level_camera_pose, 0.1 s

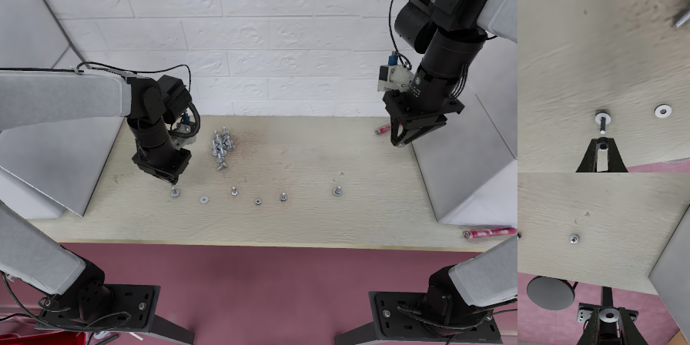R 255 363 337, 1 100 -1, 98 0 20, 19. L -207 499 347, -4 100 2, 93 4 -37, 11. Camera 556, -1 81 59, 100 2 0
R564591334501600499598500520019 L448625337496600502593504463011

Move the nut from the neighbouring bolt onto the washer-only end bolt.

R564591334501600498598499520014 L448628336496600499593504464007
